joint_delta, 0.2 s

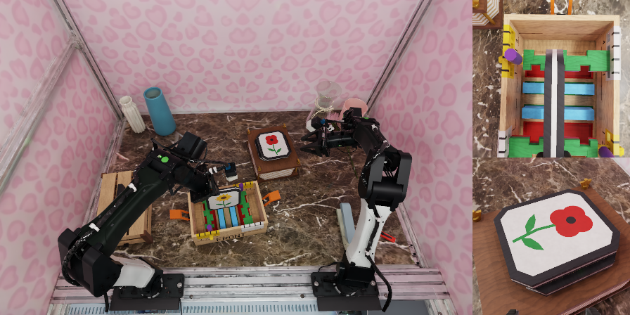R joints -9 124 99 -57 -61 -81, 453 -221 141, 20 87 -46, 97 -23 0, 43. L joints -32 80 77 -66 20 44, 227 93 214, 10 -47 -88, -98 -18 -2, 12. Camera -136 20 940, 55 1 -83, -1 -100 -2

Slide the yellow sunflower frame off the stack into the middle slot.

R500500499500500500501 L499494494497513498488
